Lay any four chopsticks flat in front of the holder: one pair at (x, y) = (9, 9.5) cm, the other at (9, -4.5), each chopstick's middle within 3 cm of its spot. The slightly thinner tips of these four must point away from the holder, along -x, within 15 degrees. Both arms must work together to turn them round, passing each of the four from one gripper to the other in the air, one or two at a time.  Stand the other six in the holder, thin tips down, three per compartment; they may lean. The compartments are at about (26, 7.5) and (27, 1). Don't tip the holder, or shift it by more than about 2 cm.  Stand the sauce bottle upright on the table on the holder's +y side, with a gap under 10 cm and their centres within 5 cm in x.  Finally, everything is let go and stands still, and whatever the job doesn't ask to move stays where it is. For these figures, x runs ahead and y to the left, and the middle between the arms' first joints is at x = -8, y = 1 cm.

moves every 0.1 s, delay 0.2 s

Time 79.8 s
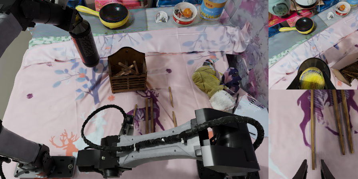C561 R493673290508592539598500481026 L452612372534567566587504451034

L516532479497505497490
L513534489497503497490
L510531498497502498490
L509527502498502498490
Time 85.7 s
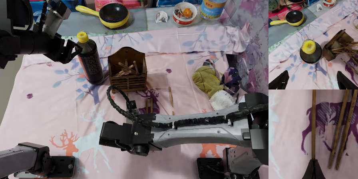C561 R499668300488595527597506525005 L452616346542569559578505438085

R495483509492450512495 L533551450503532520500
R495483508492449513495 L531551454505531520500
R496484507492449515495 L530549457507530519460
R498484506492449516495 L529548458508530518460
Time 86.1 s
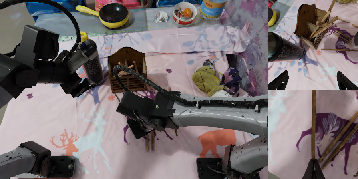C561 R501665307473596507576517563005 L466636325548579539544517412076

R499483504492449517495 L527544462508528517460
R499481503492450518495 L525541466508526515480
R497483502492452518495 L519531477507519512488
R499486500492455517495 L512523485506513509500
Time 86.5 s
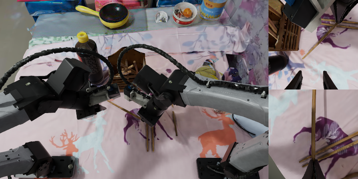C561 R504663312465593489548528583005 L475650312546585527512524404028

R498488495493463515495 L505510496505506505500
R497488492494471513495 L501504500504502502500
R495489489495481510495 L499502501
R493490491495488508495 L498503499
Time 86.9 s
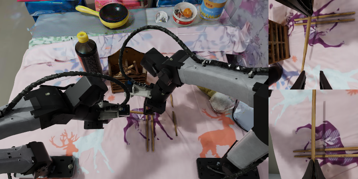C561 R506661315463588471514536592005 L478655308544586525499528404026

R491492492496493507495 L497503498
R491493495496496506495 L497503498
R491493496496498506495 L497502498
R491493496496498505495 L497501499
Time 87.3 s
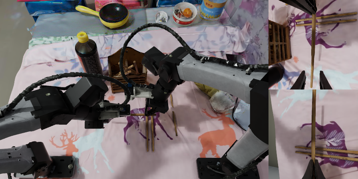C561 R506660313463587467505537593005 L478656308544586526499529404026

R492494497497499505495 L497501499
R494496498498499503495 L498501498
R497498498 L498500498
R498499500 L499499498
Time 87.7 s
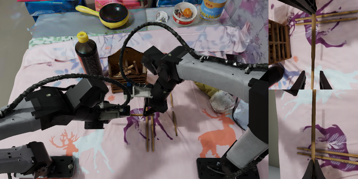C561 R504659312460585464502540592005 L478656309543586527499530405026

L499499499
hold
hold
hold
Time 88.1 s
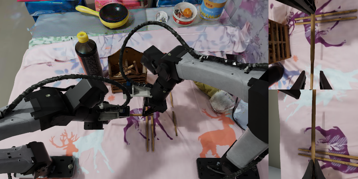C561 R503659312460584464502540591005 L477656308542587526499530405026

hold
L505508503
L509516506
L512522508
L514523510
L514515509
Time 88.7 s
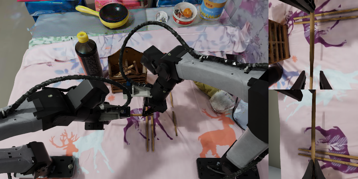C561 R504659312460584464502541591005 L478660308541588525498529404026

L513509509502501497500
L510504507502501497500
L507503505
L504502503500500498486
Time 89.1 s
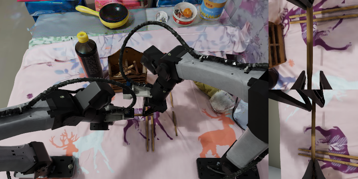C561 R504659312460584464502540591005 L480664310541587526498529404026

L503503502500500499486
L503503502500500499480
L503504502500500499487
L502504501499500500494
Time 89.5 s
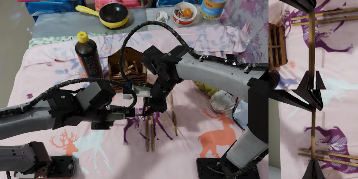C561 R504659312460584463502541591005 L481664311542587526498530405006

L502503500499500500495
R499499500500500501522 L502502500499500500495
R499499500500500501522 L501502500
R499499500500500501517
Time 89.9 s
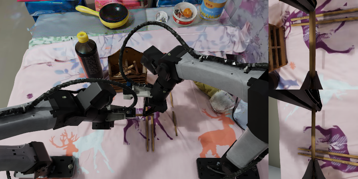C561 R504659312461585464502540592018 L482665311542587526498530405006

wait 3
R502494502
R504488504
R509479507 L500500499499495499495
R514472508 L499502499498491498495
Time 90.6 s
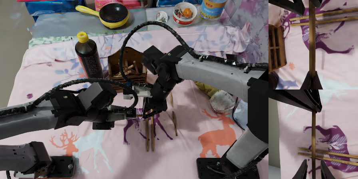C561 R504657314460585465502540592026 L482665311542587526498529404006

R520475505501508498500 L496506497496479497495
R523479500502516495500 L493509495495469497495
R527491493505528492500 L491511494494461496495
R531502491507537489500 L489510496494455495495
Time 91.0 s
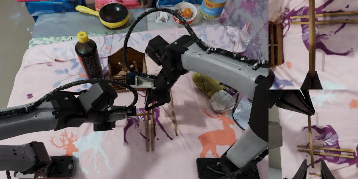C561 R507651317458585468507538592026 L482667309540587527510525404006

R532513493508543488500 L487511498493451494495
R528517500509547488500 L486512499493449494495
R525519503510548489500 L483514499493448495495
R526520505511550490500 L481515499494448496495
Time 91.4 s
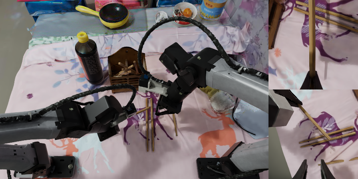C561 R518653312460591487542531585026 L482670305533588534548515414006

R527520506512551491500 L480515501495447496495
R529520507513552491500 L481514504495447496495
R529521508514552492500 L483511507497449496495
R530522508515553492500 L486508508498451496495
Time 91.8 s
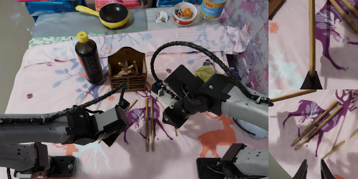C561 R526660308470595508576518562026 L479676303519590538583507445006

R529524508516550493500 L489507508501458496495
R528525509518548494500 L489509508502464497495
R522522512516538497500 L490509507503474499495
R515520514514529498500 L493508508504482501495
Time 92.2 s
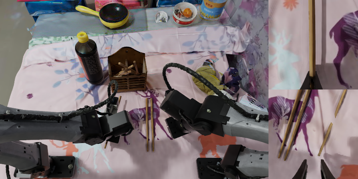C561 R535669305491596527597503523026 L476681305505592539599501486006

R509511515512519500500 L495503508504490501495
R505504513510512500500 L496499507505494502495
R504500511509507500500 L495498506504497502495
R505500510508505499500 L493498505504498504495
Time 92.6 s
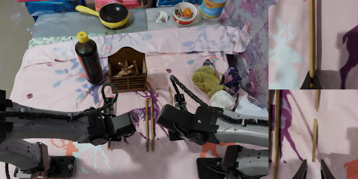C561 R537673307497594533600501506026 L477683305503592540600499496006

R506500508507503498500 L493498505504498504495
R507501507506503498500 L492498505504498504495
R506500506505502498500 L493498504503499504495
R504500505504501499500 L495498503502500503495
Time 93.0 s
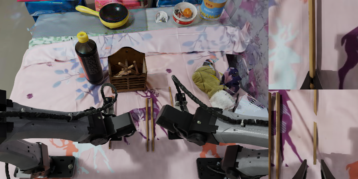C561 R537673308497593537600502503026 L477682306502591541600498498006

R502499503 L496499501
L498499501
hold
hold
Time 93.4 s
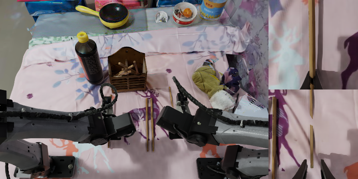C561 R539673309499592540600500502026 L475682307500590543600501499006

hold
hold
hold
hold
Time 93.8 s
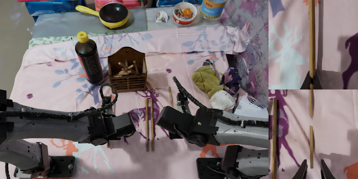C561 R538673309499592540600501502026 L475682307500590543600501499006

hold
R498510499 L501500499500500500514
R496519498 L501500499500500500511
R496524498 L501493500500503500508
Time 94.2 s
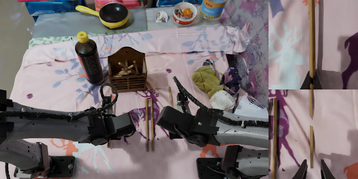C561 R538673309498591540600501502026 L475682307500590543600501498008

R496523499499500500500 L500487500501506501500
R495516502 L501479501502517502500
R494511502 L502472502503527503500
R495509502500501501494 L503471503504535505509
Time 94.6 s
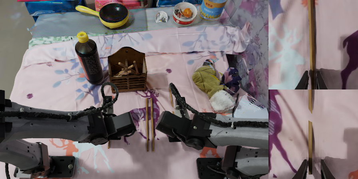C561 R539680308500592539600499503026 L475680307501590543600502493017

R497509501499501501494 L502475502505540507509
R498508500499501500476 L501480501504542509506
R500507499499501500479 L502482500504544509500
R502504498498501498493 L502484499505545509500
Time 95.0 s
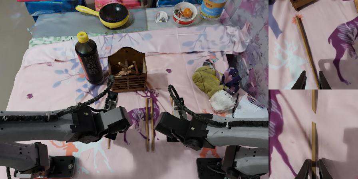C561 R537681309497591541600502503007 L477670308514588546591507460025

R504501497498501498495 L502485497505546509500
R504493497497499498495 L503486496505546508500
R503485497497497499495 L503487495505546508500
R496472492495486501495 L505486495506547507500
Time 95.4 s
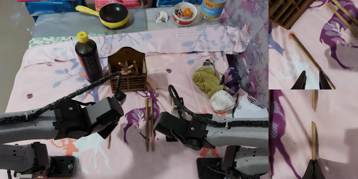C561 R537681309497591541600502503006 L477664309525587543567517427025

R488462486492475503495 L507484494506547506500
R481464483489466504495 L509482494506546505500
R480471481487460503495 L511479495506544503500
R479481482487457501495 L511482495505536501500
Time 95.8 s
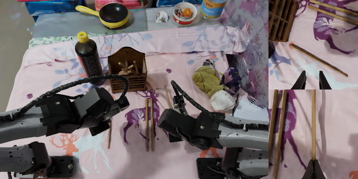C561 R533670307484592535597508524006 L475660309534588534526526407025

R475484484487454503495 L510485494504528499500
R469483490488453506495 L509490493502518498500
R465484495488452508495 L508492495501511496500
R462485500488452509495 L508492497500506495500
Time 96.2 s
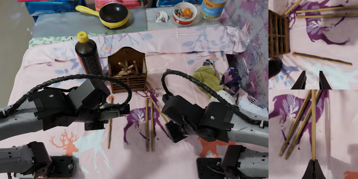C561 R527666305473595516581514557006 L476658308537588528501530404025

R460485504488452511495 L508492498500504494500
R458485508489452513495 L507492499499503494500
R458485510489452515495 L507492499499502494500
R461485509489454516495 L507493499500501495500
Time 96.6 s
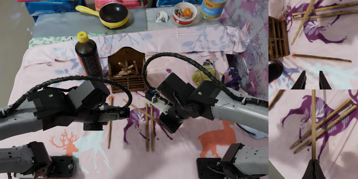C561 R517664309466594496556524580006 L476657308538588527498530405025

R465486507489457516495 L507494499500501496500
R475488500490466514495 L506496501500501497500
R483490494491473511495 L504497501
R491492490492483508495 L503498501
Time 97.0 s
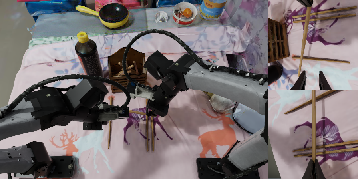C561 R505661315462589475518533592006 L477656308542587525498529404025

R495493490493490506495
R496494492493495505495
R496495494493497504495
R496495495493498504495
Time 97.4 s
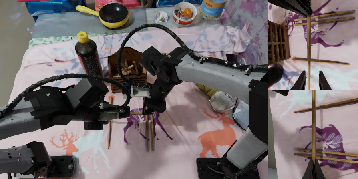C561 R504660314463587469505535593006 L478655308543587525498529404025

R495496496494499504495
R496497497495500503495
R497498497496500502495
R498498498
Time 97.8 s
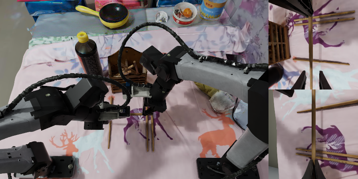C561 R504659313461585465503539592006 L478655308543587525498529404025

R499499499
hold
hold
hold
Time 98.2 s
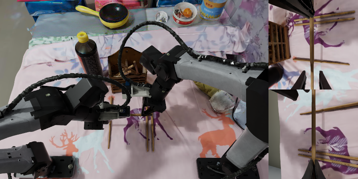C561 R503659312460584463502541591006 L478655308543587525498529404025

hold
L503509503
L507518506
L509523508
L508527507
L505522505
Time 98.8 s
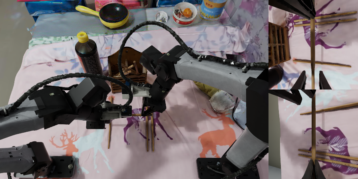C561 R503659312460584463502541591006 L480658309543587525497529404025

L504516504
L502510502
L500508501
L497509499500499501487
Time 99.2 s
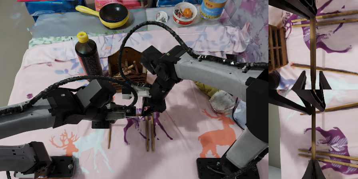C561 R503659312460584463502541591006 L482662311543586526498529404025

L496510498500499502487
L495510497499499502480
L495510498500499502487
L495508499500499502494
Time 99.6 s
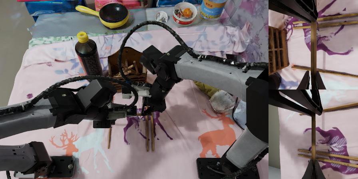C561 R503659313460584464503540591006 L483663311544586525498530404007

R500499498 L495508498499499502494
R500499498499499501521 L494507498499499503494
R499499498499500501521 L494506497499499503494
R499499497498499501516 L494505497499499503494
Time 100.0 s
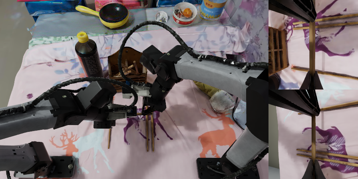C561 R503659313461585465503539592009 L483663312545585527498531405007

R499499498
L503496500
L504496500
R502495504 L504496500
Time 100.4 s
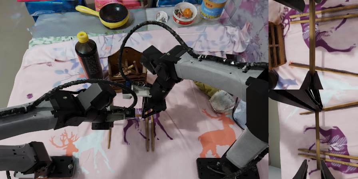C561 R503659312460584463503541591025 L480666311541587527499530405007

R505489506 L504496500
R509480509 L504497500499497498494
R512473513 L504498500498492497494
R530473511 L503502499496480496494
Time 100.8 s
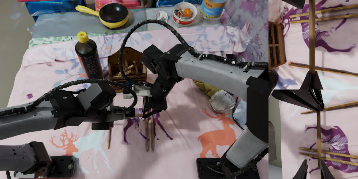C561 R504657313460584463502542591025 L481666311541587527499529404007

R548475508501500500500 L501505499495470495494
R570487499 L499509499494461494494
R581495491 L497512501493455493494
R569502485500495499500 L495514502493452493494
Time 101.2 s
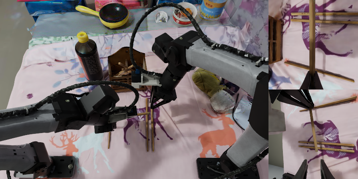C561 R519650319457583465506541591025 L482667308537588531524523406007

R551504485500494498500 L493515503494450493494
R527503489501493498500 L493514503494449493494
R515501490502493498500 L492513503495448492494
R509499493502495498500 L492511503496448492494
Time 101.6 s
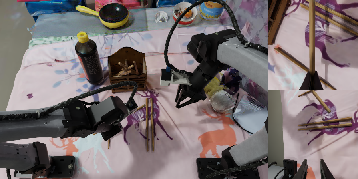C561 R533651318456582464505543590025 L482671307527589537559515421007

R508499494502497497500 L494509504497448492494
R507499494501498497500 L495510504498450492494
R507499494501499497500 L493511504498453493494
R506499495501499497500 L492513504499459495494
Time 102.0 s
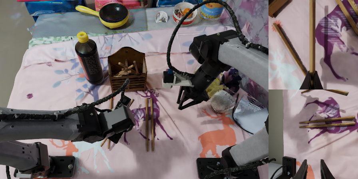C561 R534651317457583463502541591025 L482676306512590541592505461007

R504500496 L492513504500465497494
R502501498 L493512505501475499494
L494511505502483500494
L494506505502490501494
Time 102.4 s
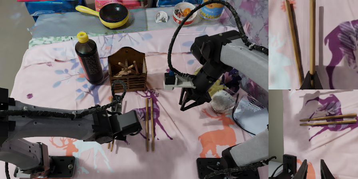C561 R535651316459584464502541591025 L482681306503591541599501490007

L496503505503494501494
L496500505503497501494
L496500505503498502494
L495500505503499503494
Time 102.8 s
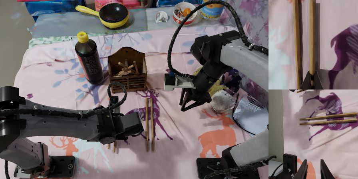C561 R536651316460584463502541591025 L482682307502591541600499498007

L494500504503499503494
L495500504502499503494
L495501503502499503494
L497501501
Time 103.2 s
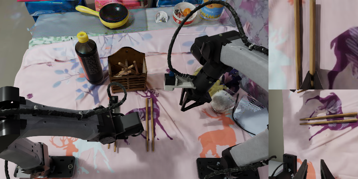C561 R536651316460584463502541591025 L481682307500590543600500499007

hold
hold
hold
hold
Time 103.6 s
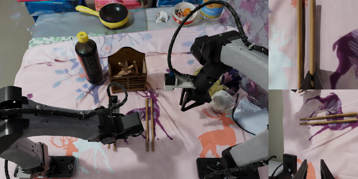C561 R536651316460584463502541591025 L480682308499590544600502499007

hold
hold
L501499500499501500514
L500499500499501500510
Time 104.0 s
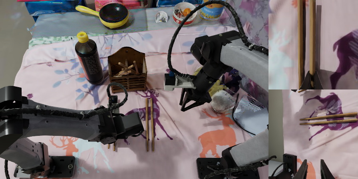C561 R536651316460584463502541591025 L481682308499590544600502499007

L499491500499501500508
L497484500
L484466502
L472452504
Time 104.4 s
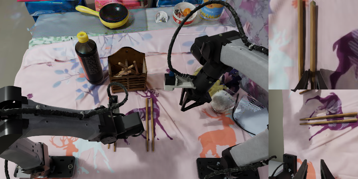C561 R536651316460584463502541591025 L480681308498590543600503499017

L459446505
L452450504
L459466500497502503500
L468478497496503504500
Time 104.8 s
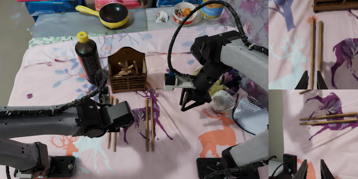C561 R536651316460584463502541591025 L470663311501589546600498501017

L482491495496503504500
L491496495497503503500
L497498496498502501500
L500498498
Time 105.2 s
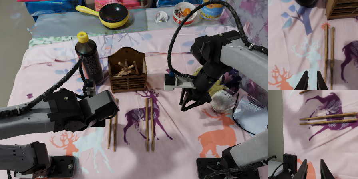C561 R536651316460584463502541591025 L464660310498590544600502500017

L501498499
L502498500499501498500
L502498499499501497500
L502498500
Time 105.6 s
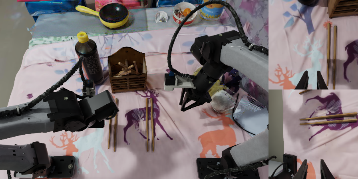C561 R535651316460584464502541591025 L463660310497590544600503499017

L501498500
hold
hold
hold
